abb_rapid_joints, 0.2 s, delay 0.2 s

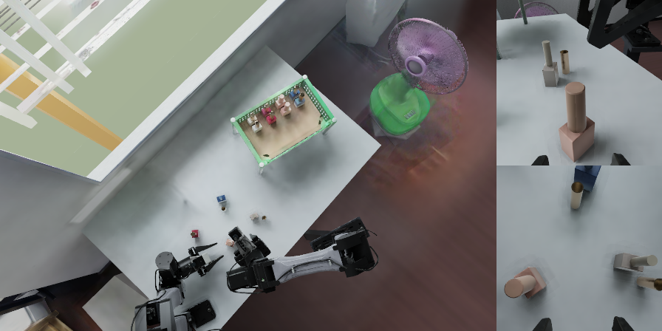R joints 78 96 73 -57 33 64, 155 -4 117, 55 1 -83, 17 -98 10, 44. L joints -15 95 8 51 71 36, 169 104 55, 0 -98 -20, -100 1 -1, 44. Camera 194 -35 1322, 15 -8 -99, -46 -89 0
T_ROB_R: MoveAbsJ [78.1,96.0,73.1,-57.5,33.4,63.7], vmax, fine, tool0;
T_ROB_R: g_MoveTo 43.8;
T_ROB_L: MoveAbsJ [-15.2,95.5,8.3,51.1,71.3,36.2], vmax, fine, tool0;
T_ROB_L: g_MoveTo 44.5;

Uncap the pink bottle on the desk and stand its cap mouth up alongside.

T_ROB_R: MoveAbsJ [88.4,112.4,84.5,-59.5,49.7,93.8], vmax, fine, tool0;
T_ROB_R: g_MoveTo 45.0;
T_ROB_L: g_MoveTo 44.9;
